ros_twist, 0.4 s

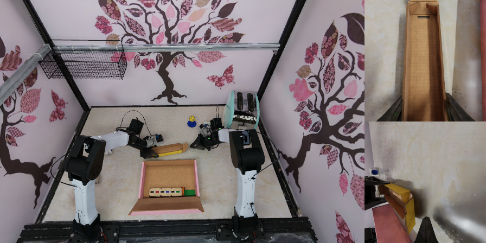R 416 -130 20, 14 77 -62, 9 -63 -77, 0. L 387 73 18, 9 -62 -78, -99 -16 1, 52. Camera -143 -54 879, 65 -2 -76, -3 -100 0

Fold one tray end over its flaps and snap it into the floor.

right_twist: {linear: {x: -0.004, y: -0.006, z: -0.024}, angular: {x: 0.03, y: 0.04, z: -0.01}}
right_gripper: {position: 0.000}
left_twist: {linear: {x: 0.000, y: 0.000, z: 0.000}, angular: {x: 0.00, y: 0.00, z: 0.00}}
left_gripper: {position: 0.050}
